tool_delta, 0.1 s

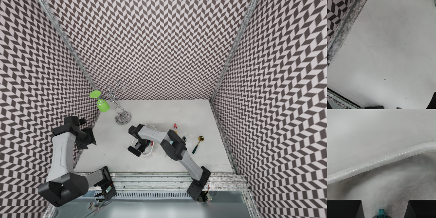R -143 862 360, -6 99 -13, -86 1 51, 13. L -476 705 288, -15 95 26, 86 0 50, 48. Camera 881, -1 77 64, 100 2 0

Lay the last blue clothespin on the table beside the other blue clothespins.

R516502474495500496487 L500500500500500500500
